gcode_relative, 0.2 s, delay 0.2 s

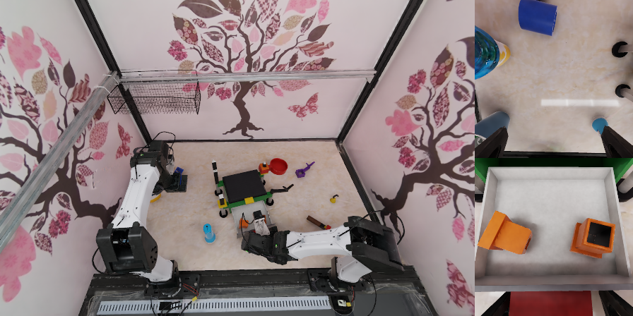R 165 -31 44, 59 14 -79, 25 -97 2, 87. L 301 315 195, 20 1 -98, 1 -100 -1, 94. Camera -125 60 888, 64 -1 -77, -3 -100 -1

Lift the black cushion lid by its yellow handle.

T1 G91 G1 X0.0 Y0.0 Z0.0 A0.0 B0.0 C0.0 S88.2
